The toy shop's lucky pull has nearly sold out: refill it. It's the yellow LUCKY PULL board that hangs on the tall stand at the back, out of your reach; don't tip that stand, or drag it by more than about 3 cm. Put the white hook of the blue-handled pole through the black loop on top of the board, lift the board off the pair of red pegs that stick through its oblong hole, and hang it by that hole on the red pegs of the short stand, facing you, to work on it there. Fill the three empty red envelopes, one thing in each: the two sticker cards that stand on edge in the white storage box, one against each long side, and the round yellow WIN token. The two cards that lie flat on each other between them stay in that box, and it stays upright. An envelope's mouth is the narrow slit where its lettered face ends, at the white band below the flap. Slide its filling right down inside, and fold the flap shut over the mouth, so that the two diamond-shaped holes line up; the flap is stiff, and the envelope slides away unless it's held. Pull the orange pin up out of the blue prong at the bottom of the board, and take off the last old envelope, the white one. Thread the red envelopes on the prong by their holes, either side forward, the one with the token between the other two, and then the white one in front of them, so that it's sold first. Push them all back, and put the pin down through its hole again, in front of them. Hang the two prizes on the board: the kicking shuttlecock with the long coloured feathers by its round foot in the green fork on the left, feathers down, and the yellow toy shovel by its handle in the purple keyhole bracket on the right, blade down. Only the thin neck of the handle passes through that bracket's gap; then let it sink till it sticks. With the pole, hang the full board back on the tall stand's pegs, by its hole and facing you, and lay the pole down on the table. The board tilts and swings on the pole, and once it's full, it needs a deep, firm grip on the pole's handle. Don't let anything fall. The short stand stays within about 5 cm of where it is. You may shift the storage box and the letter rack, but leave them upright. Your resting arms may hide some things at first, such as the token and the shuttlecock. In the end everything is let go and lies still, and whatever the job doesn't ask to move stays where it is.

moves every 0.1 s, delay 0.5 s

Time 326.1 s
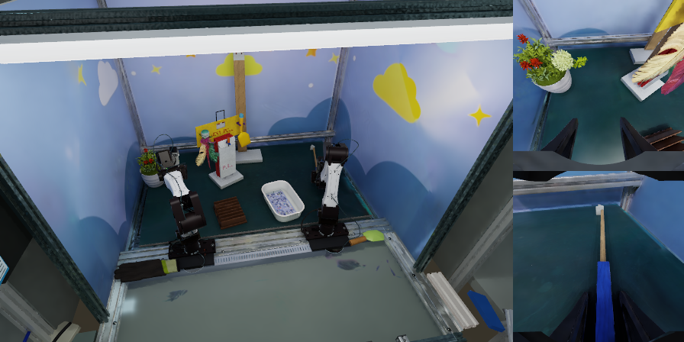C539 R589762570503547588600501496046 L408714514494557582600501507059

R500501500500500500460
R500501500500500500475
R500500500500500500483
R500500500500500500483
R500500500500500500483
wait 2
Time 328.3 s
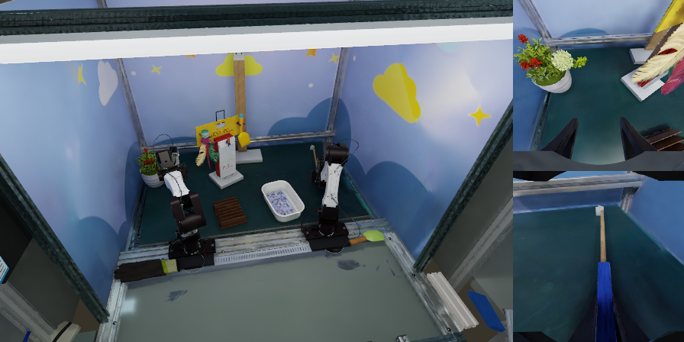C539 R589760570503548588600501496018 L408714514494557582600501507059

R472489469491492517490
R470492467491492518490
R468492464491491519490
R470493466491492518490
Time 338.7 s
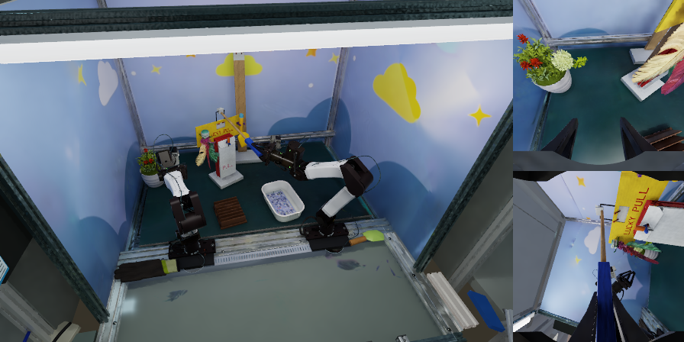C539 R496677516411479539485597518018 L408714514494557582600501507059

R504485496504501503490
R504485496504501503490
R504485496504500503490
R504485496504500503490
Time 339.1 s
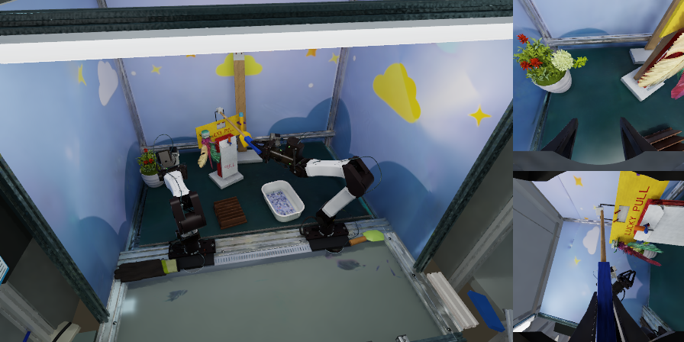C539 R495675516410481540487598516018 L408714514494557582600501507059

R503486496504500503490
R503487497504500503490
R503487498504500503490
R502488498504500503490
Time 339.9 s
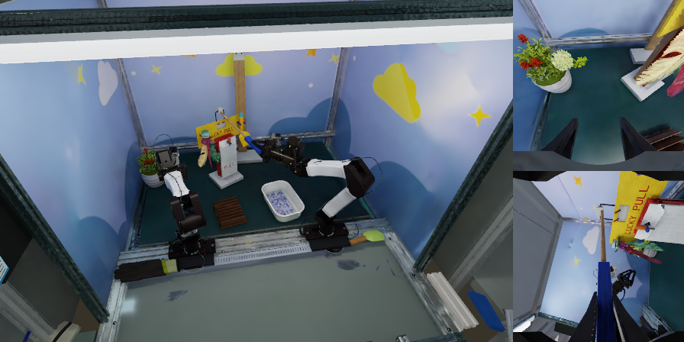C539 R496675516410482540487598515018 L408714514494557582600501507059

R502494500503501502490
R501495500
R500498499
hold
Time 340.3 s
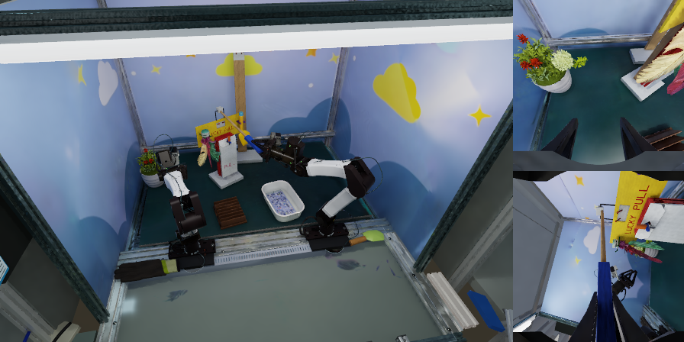C539 R496673515410481539486598516018 L408714514494557582600501507059

hold
R501502501
hold
hold
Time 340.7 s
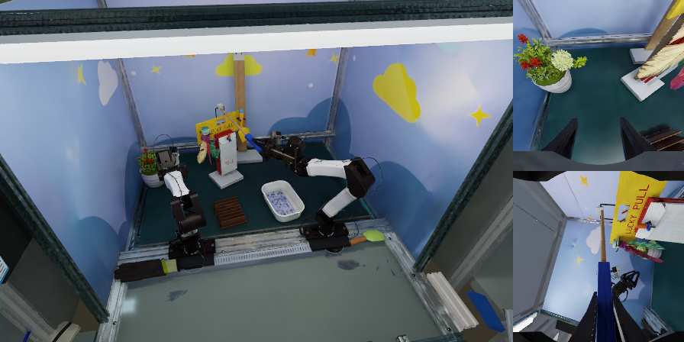C539 R496671515410478539484597519018 L408714514494557582600501507059

hold
hold
hold
hold
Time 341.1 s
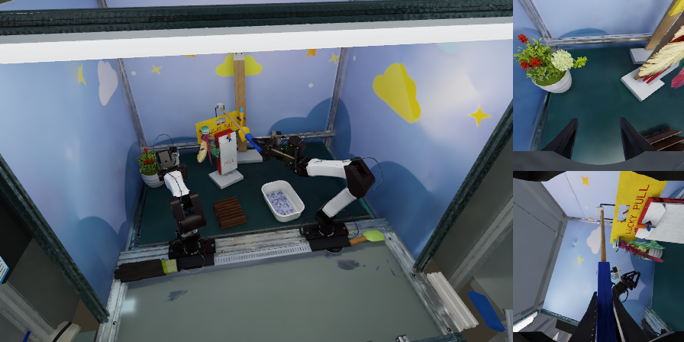C539 R496671515411478539484597519018 L408714514494557582600501507059

hold
hold
hold
hold
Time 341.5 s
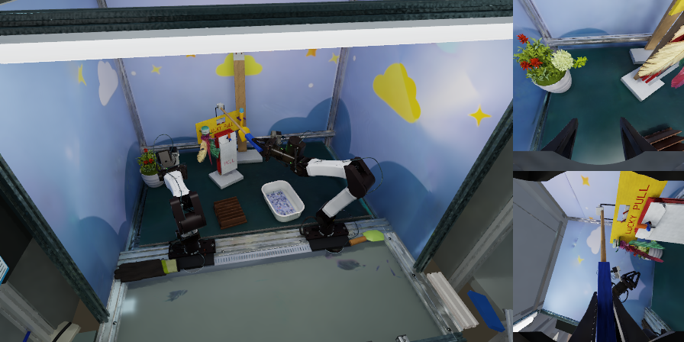C539 R496671515411478539484597519018 L408714514494557582600501507059

hold
hold
hold
hold
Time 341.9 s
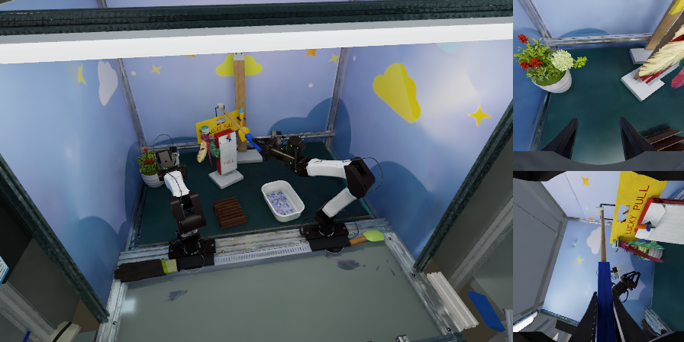C539 R496671515411478539484597519018 L408714514494557582600501507059

hold
hold
hold
hold
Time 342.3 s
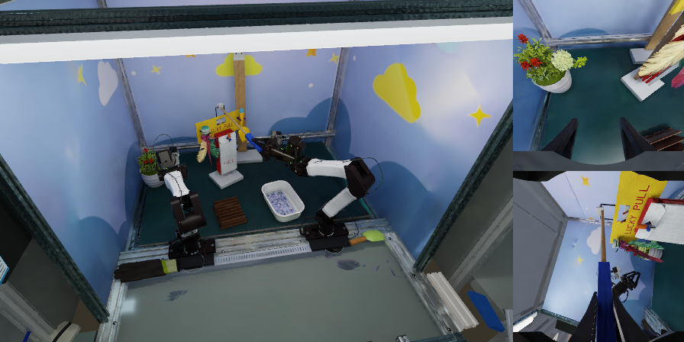C539 R496671515411478539484597519018 L408714514494557582600501507059

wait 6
R502501496
R506501492501499499490
R510500487
R512499485
R511498484
R511498484
R512499482
R514500480
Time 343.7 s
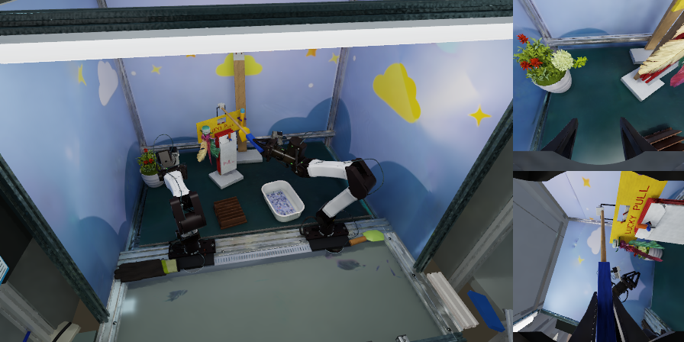C539 R498671514411477539484597520018 L408714514494557582600501507059

R517502476
R518505473498500497490
R517512473496500494490
R515517475494500492490
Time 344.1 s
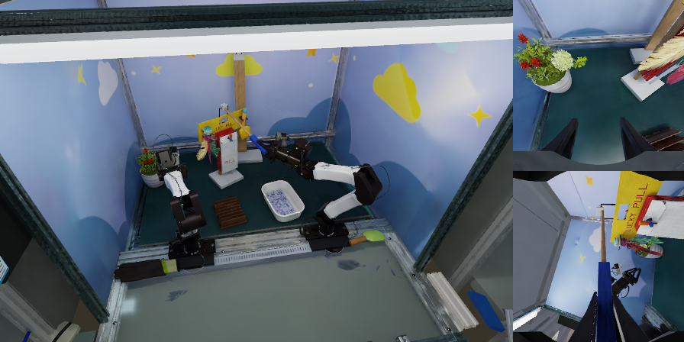C539 R502670509411476539483596520018 L408714514494557582600501507059

R513511480494502491490
R510505484495503490490
R508492489496506490490
R509477491497507492490
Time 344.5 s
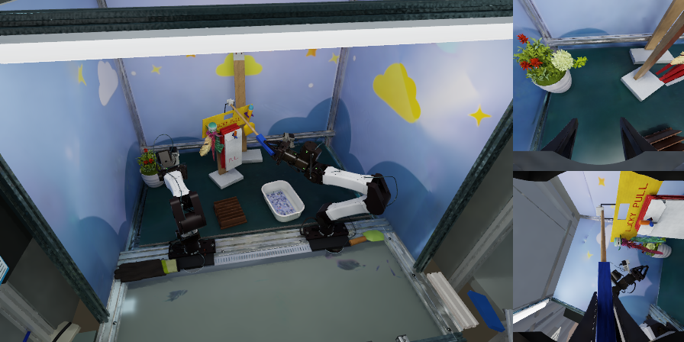C539 R510664500413469538478594525018 L408714514494557582600501507059

R510466494499509494490
R509464497500510494490
R506465502501511493490
R500468506501512491490
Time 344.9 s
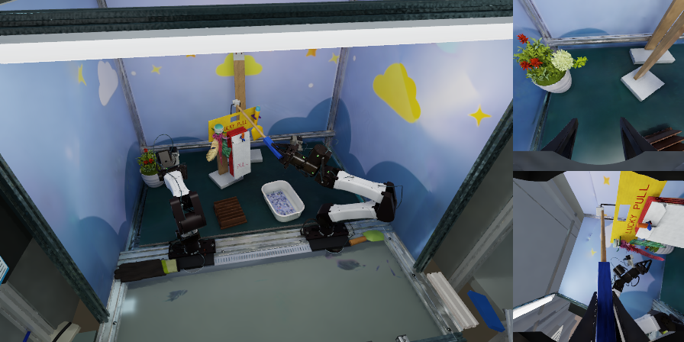C539 R516661490413469538477594525018 L408714514494557582600501507059

R492473512502512490490
R486475514502511489490
R480477519503510489490
R476477521504509490490
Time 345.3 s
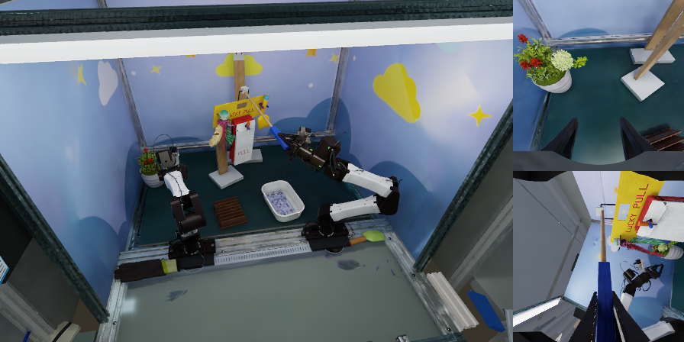C539 R522644486418464544475593528018 L408714514494557582600501507059

R471482527504508490490
R466486529504506491490
R462491531503504492490
R459493529504501493490
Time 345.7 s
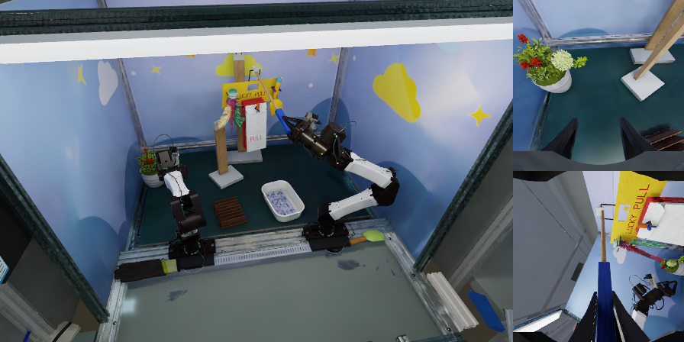C539 R525628489426461554476591533018 L408714514494557582600501507059

R465498518503498493490
R465500518503497494490
R469495520504497496490
R474492517504497498490
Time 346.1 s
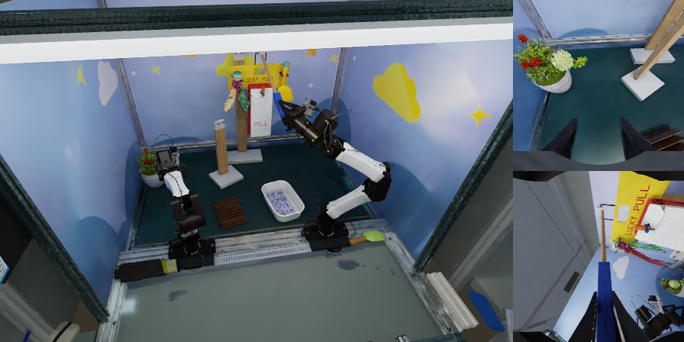C539 R521617500435460564483590540018 L408714514494557582600501507059

R469496520504497497490
R465500522504497497490
R468500519503497496490
R466503522503497496490
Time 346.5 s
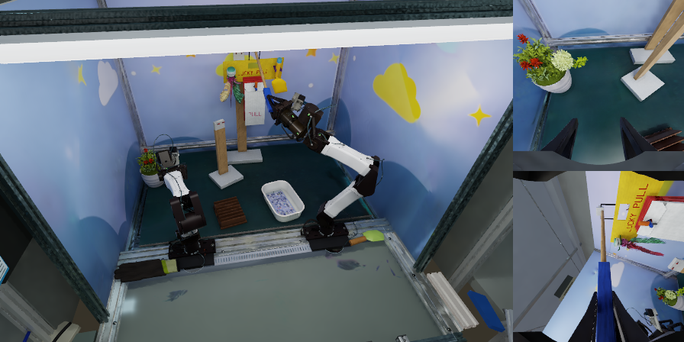C539 R511617510438462568490590542018 L408714514494557582600501507059

R465505524503497496490
R470504520502497496490
R468507521502497496490
R467508521502497496490
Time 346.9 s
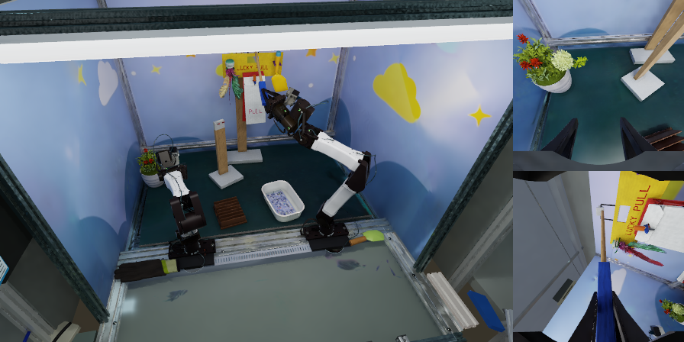C539 R506615519442458570490589545018 L408714514494557582600501507059

R470506522502497496490
R473506522502496496490
R477506521501495495490
R479505520501494496490
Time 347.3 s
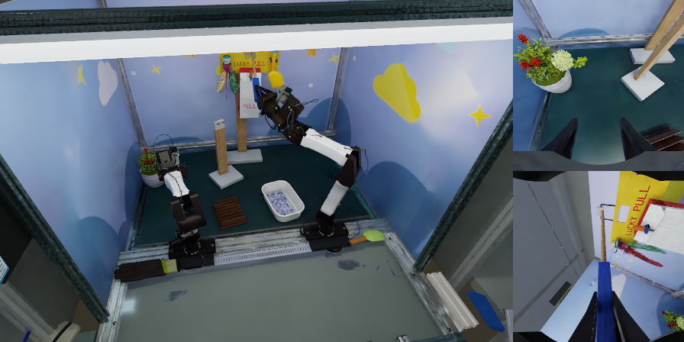C539 R499615527445456571492588548018 L408714514494557582600501507059

R480505520501493496490
R480506519500492496490
R480508514499492495490
R480510513498492495490
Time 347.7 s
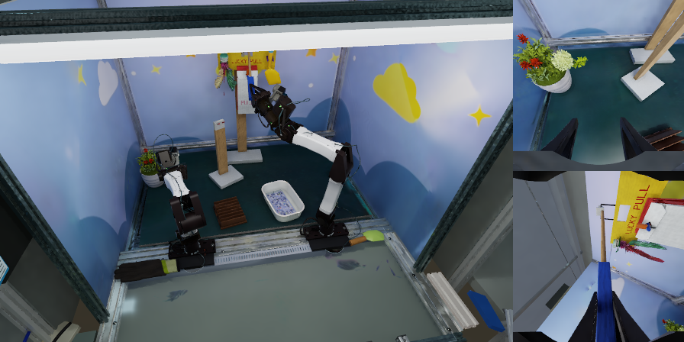C539 R494616535448455573493587549018 L408714514494557582600501507059

R480510512498492495490
R481510513498492495490
R481511512497492495490
R481511510497492495490
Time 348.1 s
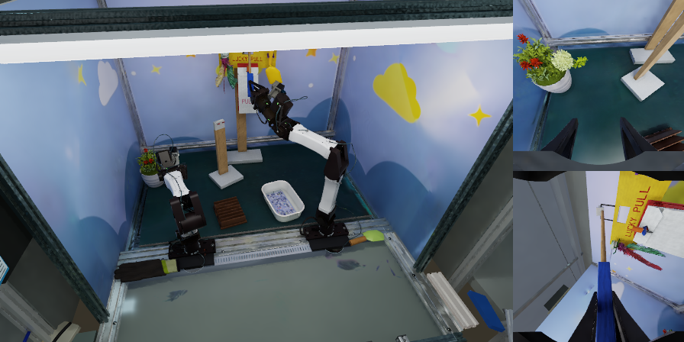C539 R494615541450453572494586551018 L408714514494557582600501507059

R481510510497492496490
R481510510497492496490
R481512512497492495490
R482512509497492495490
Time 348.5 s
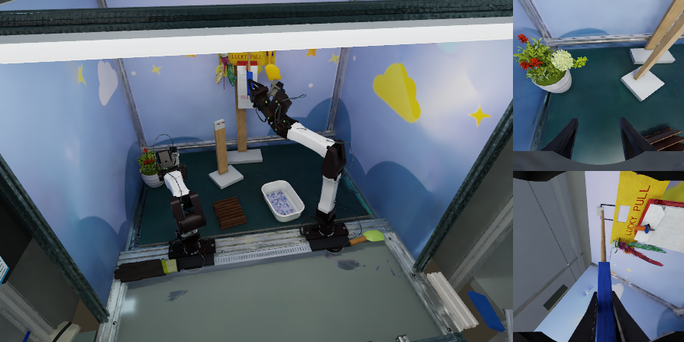C539 R493615545450452572494585552018 L408714514494557582600501507059

R482512506497492495490
R483511504497492496490
R483511503496492496490
R484511503496493496490
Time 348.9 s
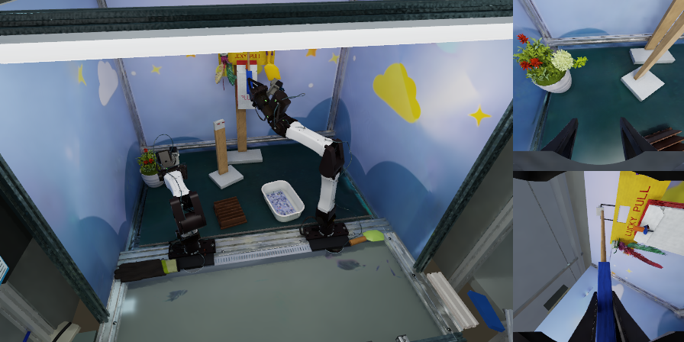C539 R493615547450452572494585552018 L408714514494557582600501507059

R484510503497493496490
R485512503497494495490
R488512503497495495490
R492510503497497496490
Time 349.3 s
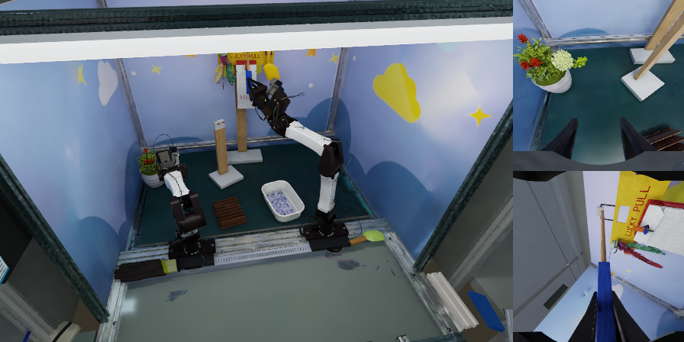C539 R492615549449452571494585552018 L408714514494557582600501507059

R497505502498499498490
hold
R503496500
R504495499
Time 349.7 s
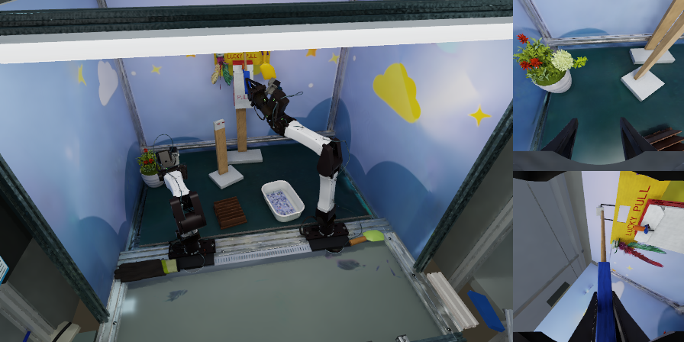C539 R490616549446453570492585552018 L408714514494557582600501507059

R504495499
R503497500
R503497500
R503497500
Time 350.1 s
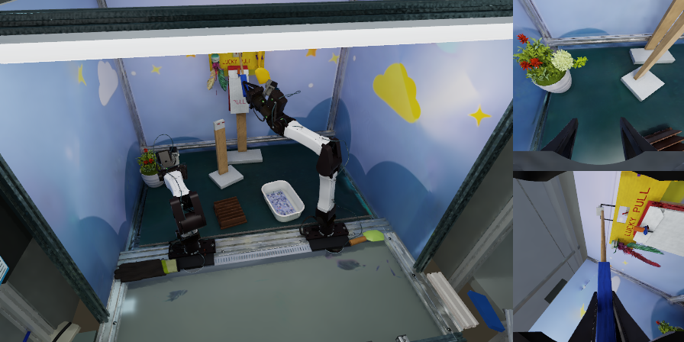C539 R487620549441458569494587548018 L408714514494557582600501507059

R503497500
R502497499
R502497499
R502497499
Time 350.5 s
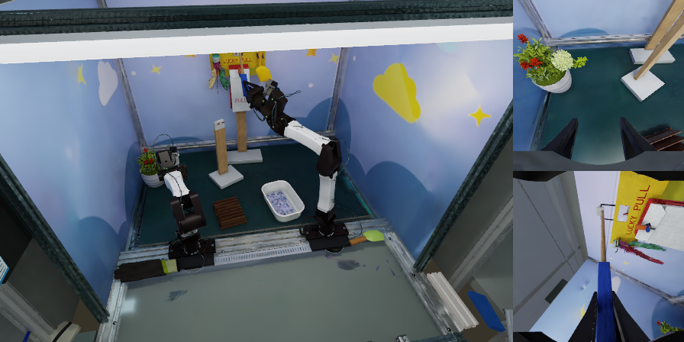C539 R487619549441458569494587548018 L408714514494557582600501507059

R501498499
hold
hold
hold
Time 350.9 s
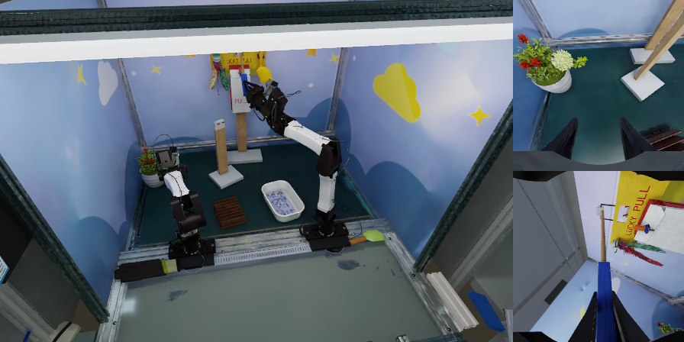C539 R488619550442457570494587548018 L408714514494557582600501507059

hold
hold
hold
hold
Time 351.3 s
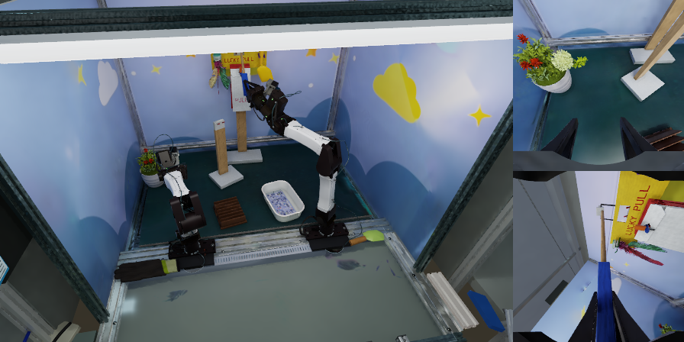C539 R488618550443456570493587549018 L408714514494557582600501507059

hold
hold
hold
hold
